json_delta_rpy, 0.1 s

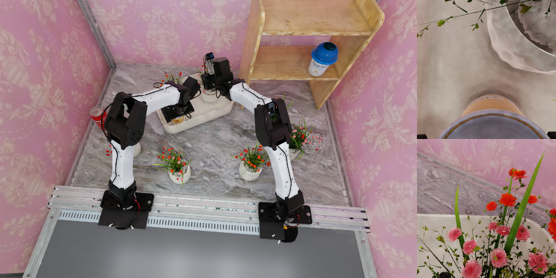R 571 32 137, 74 43 -52, 51 -86 2, 57. L 400 167 57, 31 26 -91, 57 -82 -4, 86. Camera -193 -15 902, 49 2 -87, 7 -100 1

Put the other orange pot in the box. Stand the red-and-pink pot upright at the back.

{"left": {"grip": 0.94}}
